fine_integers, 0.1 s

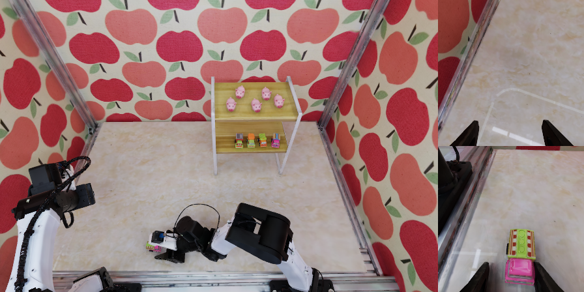R 138 163 15, -2 88 -48, 100 1 -1, 49. L 260 406 177, 53 17 -83, 33 -95 1, 69. Camera -110 -40 890, 63 -1 -78, -2 -100 0
13822,16325,1480,-15593,-15695,-9091,4894,25971,40578,17696,-28876,-4901,-8765,6925

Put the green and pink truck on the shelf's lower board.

14712,17505,1433,-15684,-15308,-9556,4764,25972,40578,17696,-28890,-4903,-8758,6930
